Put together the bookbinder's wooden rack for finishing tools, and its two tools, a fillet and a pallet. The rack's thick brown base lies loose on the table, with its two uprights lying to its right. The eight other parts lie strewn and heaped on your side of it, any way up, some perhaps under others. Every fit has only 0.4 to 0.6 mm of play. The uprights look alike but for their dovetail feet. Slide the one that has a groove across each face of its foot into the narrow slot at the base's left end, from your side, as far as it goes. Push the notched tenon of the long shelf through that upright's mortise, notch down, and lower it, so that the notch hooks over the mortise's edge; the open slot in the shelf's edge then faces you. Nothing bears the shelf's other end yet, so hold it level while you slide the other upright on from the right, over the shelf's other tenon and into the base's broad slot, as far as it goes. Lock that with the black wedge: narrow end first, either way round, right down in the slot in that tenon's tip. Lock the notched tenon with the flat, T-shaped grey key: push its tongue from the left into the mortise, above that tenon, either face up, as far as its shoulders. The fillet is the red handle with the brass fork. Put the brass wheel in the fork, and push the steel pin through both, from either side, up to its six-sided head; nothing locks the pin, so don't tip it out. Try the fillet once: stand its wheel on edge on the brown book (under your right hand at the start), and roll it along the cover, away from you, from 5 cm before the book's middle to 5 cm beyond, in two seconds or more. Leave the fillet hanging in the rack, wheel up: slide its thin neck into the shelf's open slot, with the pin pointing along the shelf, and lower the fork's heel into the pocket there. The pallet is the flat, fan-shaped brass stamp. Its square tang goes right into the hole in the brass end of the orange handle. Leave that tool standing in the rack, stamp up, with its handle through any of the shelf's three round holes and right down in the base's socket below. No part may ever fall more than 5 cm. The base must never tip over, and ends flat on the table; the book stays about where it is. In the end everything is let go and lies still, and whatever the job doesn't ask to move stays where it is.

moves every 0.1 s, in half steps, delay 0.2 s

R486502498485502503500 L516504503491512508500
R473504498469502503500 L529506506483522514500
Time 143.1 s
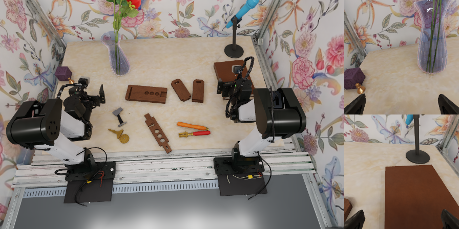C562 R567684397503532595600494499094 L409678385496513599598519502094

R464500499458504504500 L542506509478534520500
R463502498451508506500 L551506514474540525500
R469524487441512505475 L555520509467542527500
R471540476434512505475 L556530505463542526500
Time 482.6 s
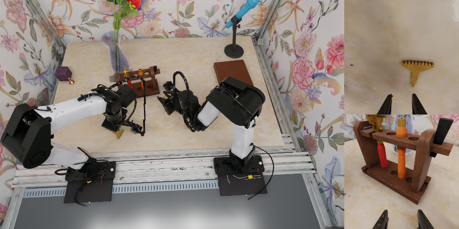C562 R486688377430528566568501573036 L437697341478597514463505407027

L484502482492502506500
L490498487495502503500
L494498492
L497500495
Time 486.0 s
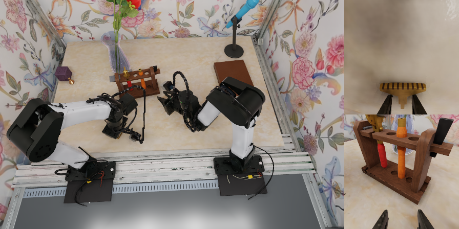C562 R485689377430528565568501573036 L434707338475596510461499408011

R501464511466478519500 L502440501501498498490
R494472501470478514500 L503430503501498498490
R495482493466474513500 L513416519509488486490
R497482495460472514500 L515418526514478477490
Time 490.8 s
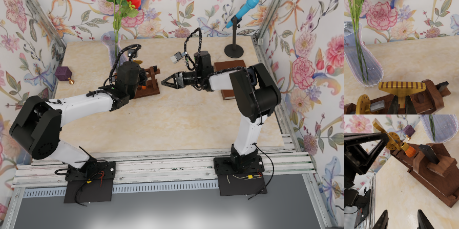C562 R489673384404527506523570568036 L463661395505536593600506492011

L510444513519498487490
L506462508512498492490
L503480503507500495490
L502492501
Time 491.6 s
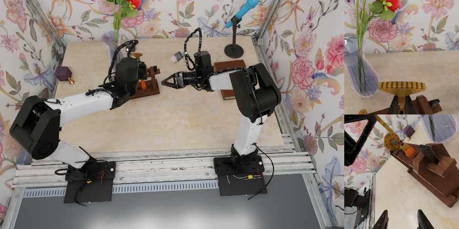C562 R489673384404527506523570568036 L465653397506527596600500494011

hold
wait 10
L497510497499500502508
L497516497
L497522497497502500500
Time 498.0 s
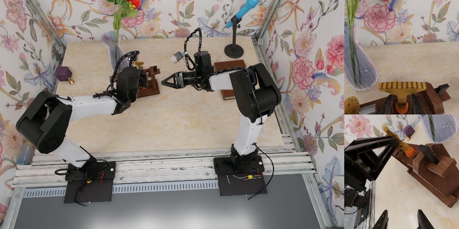C562 R489673384404527506523570568036 L464665397508530595600500492025

L502492501
L502492501
L502494501
L502494501
L500496500
L500496500
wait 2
L498492477
L496486458
L492486447
L492500457
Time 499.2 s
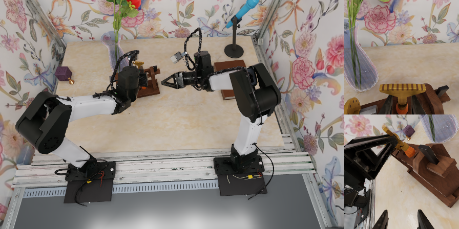C562 R489673384404527506523570568036 L464662396508528596600500492025

L490518463495498503500
L489530467492498506500
L490530463492500506500
L490522465493500505500
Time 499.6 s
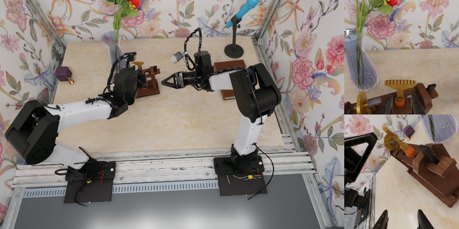C562 R489673384404527506523570568036 L464658390509525596600498492025

L489518470495500503500
L489522473493500505500
L491526474493500505500
L492526472493500505500
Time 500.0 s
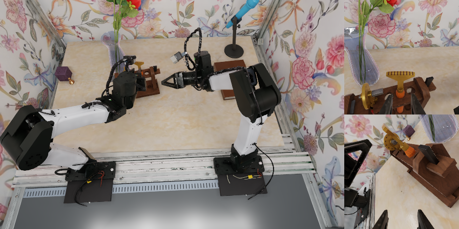C562 R489673384404527506523570568036 L464657386509525596600498491025

L492526478493500505500
L493526484493498505500
L492528488493498505500
L493528489493500505500
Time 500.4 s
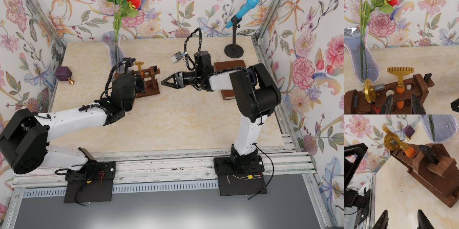C562 R489673384404527506523570568036 L464657384509525596600499491025

L495528491493500505500
L494526492493500505500
L495522493495500503500
L497514495
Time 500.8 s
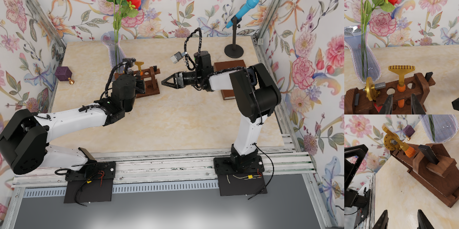C562 R489673384404527506523570568036 L463658384508527596600500492025

L500508497
hold
hold
hold
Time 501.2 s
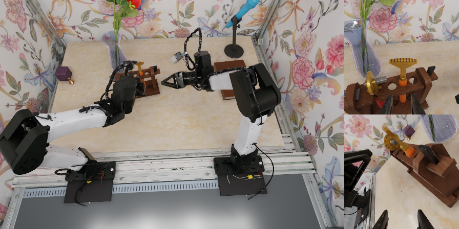C562 R489673384404527506523570568036 L463660383508528596600501492025

hold
hold
hold
hold
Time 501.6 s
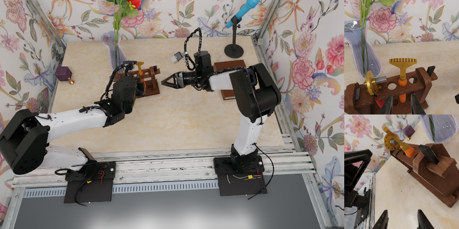C562 R489673384404527506523570568036 L463660383508528596600500492025

hold
hold
hold
hold
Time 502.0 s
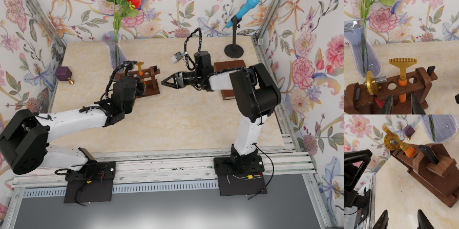C562 R489673384404527506523570568036 L463660383508528596600500492025

hold
hold
hold
hold
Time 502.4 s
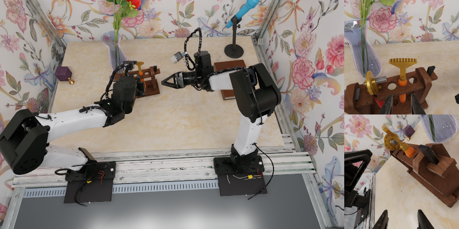C562 R489673384404527506523570568036 L463660383508528596600500492025

done
